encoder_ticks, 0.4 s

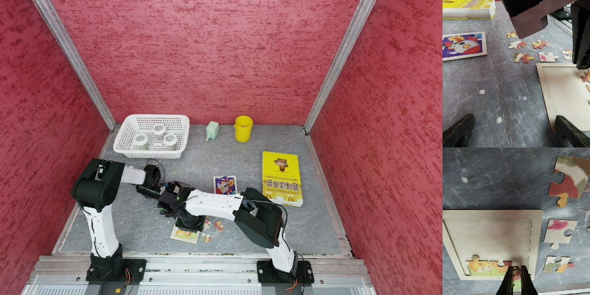R joints 67 115 85 -59 0 78, 143 40 34, -1 0 -100, -18 -98 1, 7. L joints -10 117 54 -31 67 95, 258 104 15, -19 -90 -40, -98 21 1, 93. Camera -118 -66 866, 63 0 -78, 1 -100 1
2810,3361,3012,1373,2045,2930,7,1932,3378,2657,1691,2807,3126,93

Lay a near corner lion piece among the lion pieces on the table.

2798,3246,2853,1413,2047,2919,1,1931,3378,2648,1715,2774,3130,93
